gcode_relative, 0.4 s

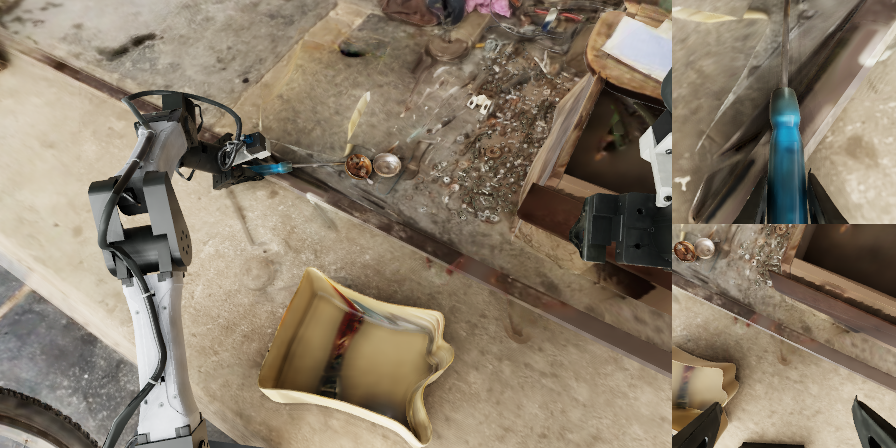R 278 -262 318, 47 2 -88, 0 -100 -2, 92. L 565 262 23, 35 -63 -70, -94 -23 -26, 27. Camera 9 2 729, 53 9 -85, 12 -99 -3

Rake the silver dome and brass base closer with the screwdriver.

T2 G91 G1 X12.1 Y5.8 Z3.5 A-0.2 B0.3 C4.5 S0.0
